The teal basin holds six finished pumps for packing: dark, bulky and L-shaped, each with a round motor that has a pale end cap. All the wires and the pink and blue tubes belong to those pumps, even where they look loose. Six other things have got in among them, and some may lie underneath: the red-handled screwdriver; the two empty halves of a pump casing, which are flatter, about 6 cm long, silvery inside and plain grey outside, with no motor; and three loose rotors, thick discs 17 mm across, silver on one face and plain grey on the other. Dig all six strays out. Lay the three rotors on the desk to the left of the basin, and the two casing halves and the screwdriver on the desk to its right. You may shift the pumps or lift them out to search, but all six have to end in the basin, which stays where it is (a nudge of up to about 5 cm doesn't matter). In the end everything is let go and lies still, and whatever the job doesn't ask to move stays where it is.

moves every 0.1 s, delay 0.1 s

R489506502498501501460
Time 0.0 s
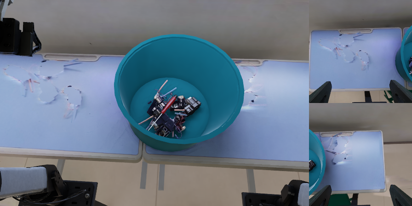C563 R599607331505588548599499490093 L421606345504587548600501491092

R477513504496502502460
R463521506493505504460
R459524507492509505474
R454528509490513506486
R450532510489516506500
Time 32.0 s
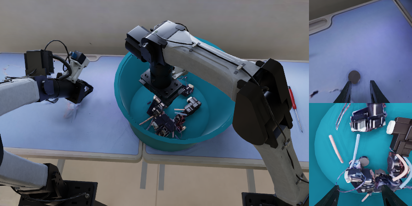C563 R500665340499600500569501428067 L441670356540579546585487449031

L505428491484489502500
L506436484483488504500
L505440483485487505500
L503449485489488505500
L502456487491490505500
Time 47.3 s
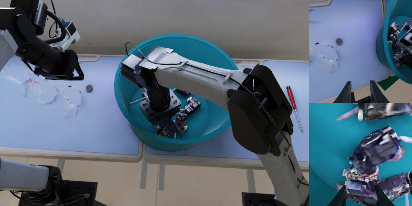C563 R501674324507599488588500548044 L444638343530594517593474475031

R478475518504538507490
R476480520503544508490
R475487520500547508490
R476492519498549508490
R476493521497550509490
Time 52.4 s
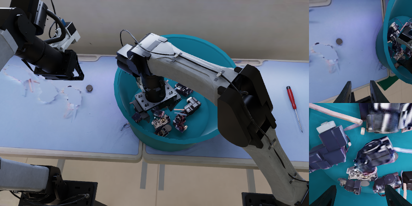C563 R499670327508598482587502549077 L444638343530594517593474475031

hold
R503506498499502499496
R505511496498503498500
R505512495498504497500
R503512497499504499500
R501512499500504500500
R502511498500504500500
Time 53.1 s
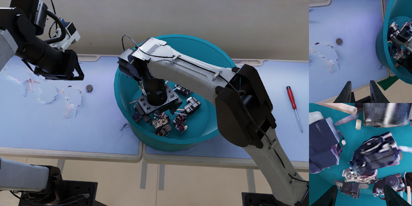C563 R501674325511597480587500549074 L444638343530594517593474475031

R501508498500504500500
R500507499500504500500
R498507500501504501500
R497507500501503501500
R499505499500503501500
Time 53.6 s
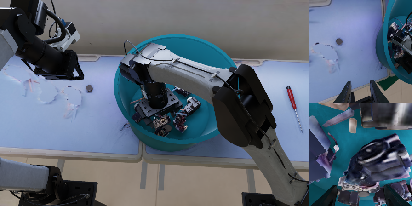C563 R501678325512597479588500548074 L444638343530594517593474475031

R498502500
R498502500
R498501500
R498501500
hold
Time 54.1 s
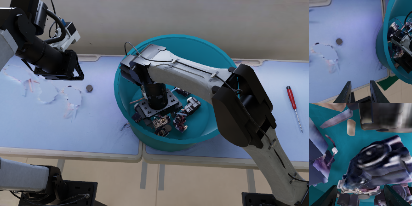C563 R501678325512597479588499547074 L444638343530594517593474475031

hold
hold
hold
hold
hold
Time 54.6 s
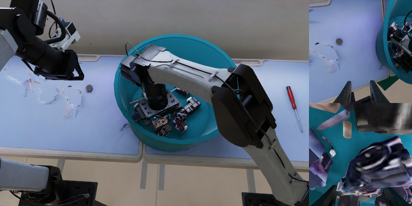C563 R501679325511597479589499546074 L444638343530594517593474475031

R499498500500500500460
R500498500500500500460
R499498501501500500460
R499499501501500501460
R500499500501500500460
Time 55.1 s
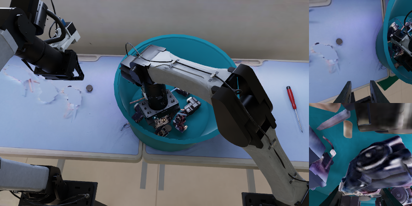C563 R501679325511597479589499545059 L444638343530594517593474475031

R500492500
R500486500
R499477501
R497468503502500502490
R494458505505500506490
R494452505508500508490
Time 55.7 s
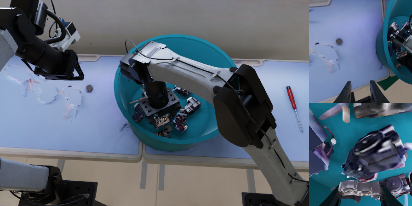C563 R502674324513597478589499545059 L444638343530594517593474475031

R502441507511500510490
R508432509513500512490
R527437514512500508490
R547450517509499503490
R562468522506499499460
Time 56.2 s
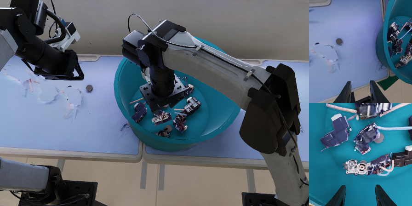C563 R503655326500599489589505545034 L444638343530594517593474475031

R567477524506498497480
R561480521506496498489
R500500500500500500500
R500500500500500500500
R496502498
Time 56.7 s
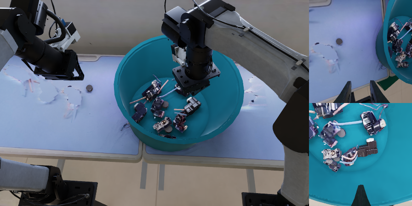C563 R521649332501600492591502542000 L444638343530594517593474475031

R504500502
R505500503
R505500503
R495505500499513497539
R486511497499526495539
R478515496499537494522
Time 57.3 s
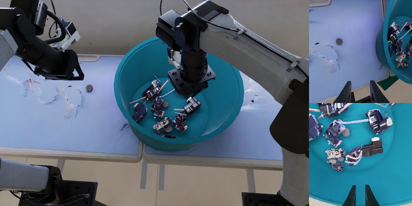C563 R519650331501600491593502537027 L444638343530594517593474475031

R472516494499542493500
R471513494501545494500
R472512495501548494500
R473512494502549494500
R472513494502549494500
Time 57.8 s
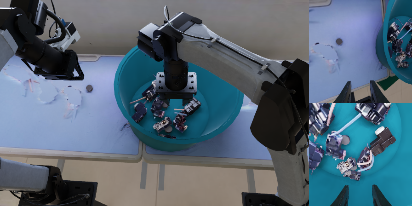C563 R510656329505599488599494487038 L444638343530594517593474475031

R472516492501549493500
R472517493501549493500
R478522492500547492500
R483526492500544491500
R489526493499531491500
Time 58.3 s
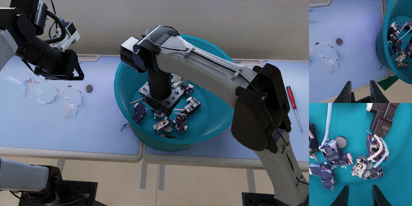C563 R501663325507599485575485436038 L444638343530594517593474475031

R494524494498519492500
R495516497499509495500
R495508500500504498500
R494503501
R494502501
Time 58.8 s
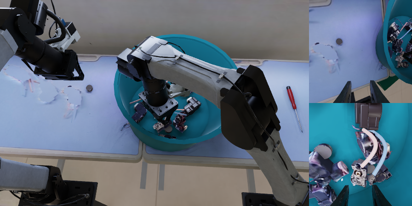C563 R501669324512597481558477422038 L444638343530594517593474475031

R495503500
R495504500
R496503499
R498502500
hold
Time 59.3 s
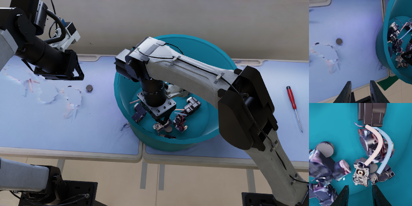C563 R499670324512597481558478422038 L444638343530594517593474475031

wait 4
R501506497500500498500
R501510494499500498500
R502512493498500497500
R504515492498500497500
R505516493498500497500
R506515493498500497500
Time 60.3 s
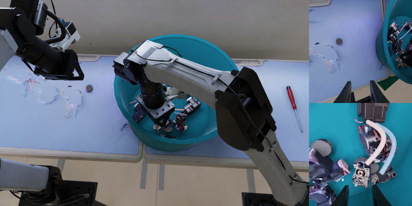C563 R499672323512597481558477422038 L444638343530594517593474475031

R505513493498500497500
R504514494498500497500
R504515494498500497500
R504514495498500497500
R505511495
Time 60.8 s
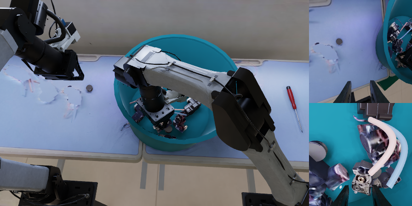C563 R499675322513597480557476422038 L444638343530594517593474475031

R504508495
R504506495
R504506495
R505506496
R504504497
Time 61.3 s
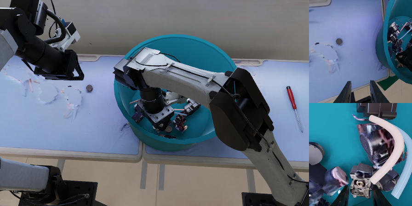C563 R499677322514597479557475422038 L444638343531594517593474475031

R502502498
hold
hold
hold
hold
R500499501501500501462
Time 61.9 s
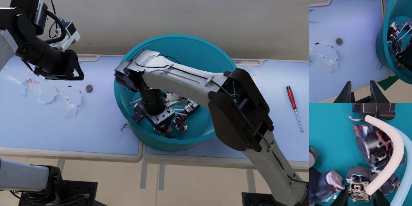C563 R500678321515596478557474422038 L444638343531594517593474475031

R500499500501500500462
R501499499500500500467
R501499500500500500467
R501499500500500500467
R500492500
R500486500
R499477501501500502490
R497467502503500504490
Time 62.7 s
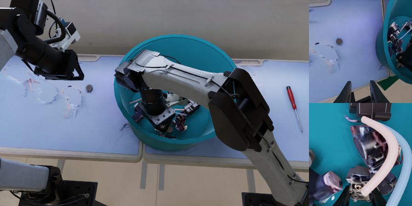C563 R501678320517596477556471423034 L444638343531594517593474475031

R494454505506499508490
R493442507509498512490
R499431511512495515490
R509428514513493515490
R531439520511490510490
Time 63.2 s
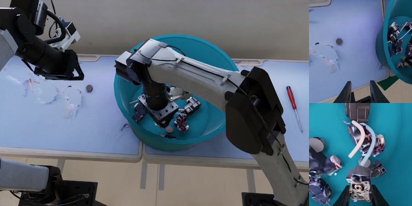C563 R501664320510598483559481422034 L444638343531594517593474475031

R550454524507488504490
R563468530505487501490
R565475531505485501490
R559475527506485503490
R552475525508485505490
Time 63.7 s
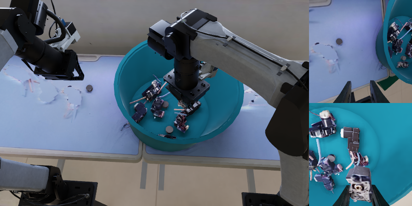C563 R522650329505599490569489428034 L444638343531594517593474475031

R545476522508486505490
R541478520508488504490
R527483514506490503490
R515487509505493502490
R507489506504494502490
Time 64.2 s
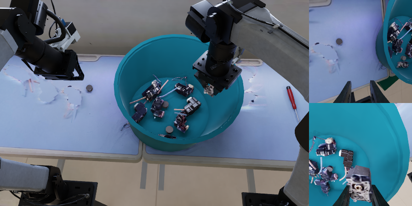C563 R535646335502600496575496434034 L444638343531594517593474475031

R505489505504496502490
R505489505504498502490
R505489505504499502490
R504490505503499501490
R503493504
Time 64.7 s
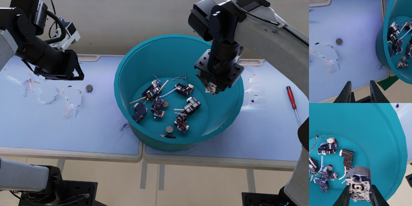C563 R536645335501600497578497437034 L444638343531594517593474475031

R501496503
R500496503
R499496502
R499497502
hold
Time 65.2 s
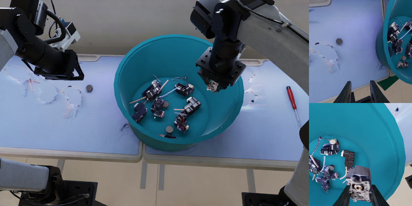C563 R536644336501600499578499438034 L444638343531594517593474475031

hold
hold
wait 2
R511500503
R522500507
R536499511 L512501495500501501505
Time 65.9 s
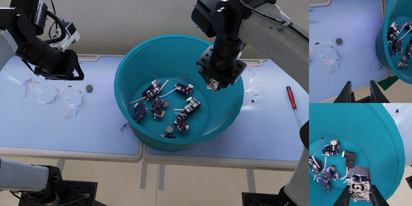C563 R537643337500600500578499437034 L444638343531594517593474475031

R542499511 L523503491499502502505
R549499511 L535505485498503503500
R554500510500496500490 L539508481498502505500
R558503511499496499490 L545510478497502507500
R559505511499495499490 L548511477497502509500
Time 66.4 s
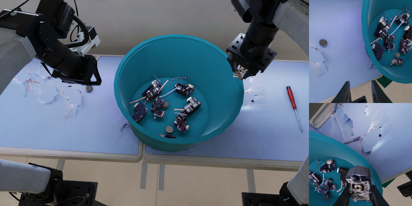C563 R557642345500600501575501434034 L458639338530594513591475466035

R555515511498494499490 L550512477496502510500
R552524513498493500490 L551515480496502511500
R540544511498493500490 L552518484496501511500
R530562505495494500490 L553518486498502509500
R516572497492494500490 L550524488499502509500
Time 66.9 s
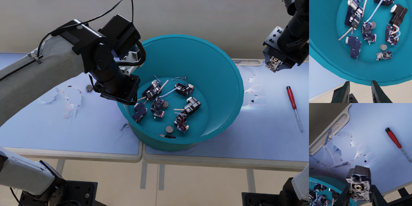C563 R581646353501600508575505434034 L482645326521598502588482456035

R508572494492495501490 L549530489499502508500
R503565492493496501490 L543536491499502508500
R502560490493498501490 L539538492499502507500
R501551490493498501490 L529536496500502505500
R501547489493499501490 L522534499500502504500
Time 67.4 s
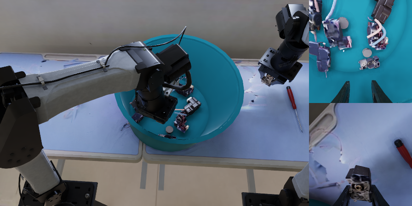C563 R585669354501600506577503437034 L502660318511599495585488449035

R500539489494499501490 L512529501501500503500
R500534489494499501490 L505528501501499503500
R499527489494499501490 L499521500501499504500
R499522490494499501490 L494518498499499506500
R499520489494499501490 L494514498500499505500
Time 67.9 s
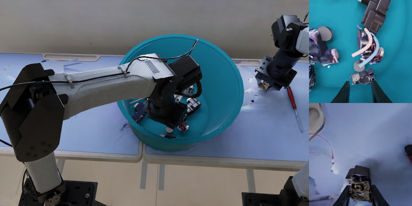C563 R585675354501600506578503437034 L506666319513599496584487448035

R499519490495500501490 L495512499500499505500
R499518490495500501516 L495511499500500505500
R498518489494500501516 L495511499500500505500
R498515491495500501514 L495509499500500504500
R499509495 L496506499
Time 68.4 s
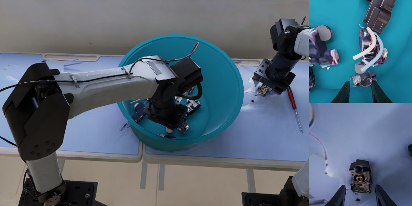C563 R585678352501600503578501437048 L506668319510599496585489448035

R499503498 L497503499
L499502499
R499491500
R499482500
R498467500502497502500
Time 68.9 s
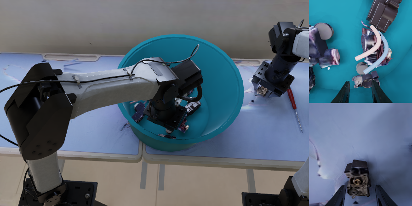C563 R585680351501600500578499437049 L505669318508600496585491448035

R498453503505494503500
R496437503512483507500
R494426499517474510500
R491425490520465512500
R488430483521460512500
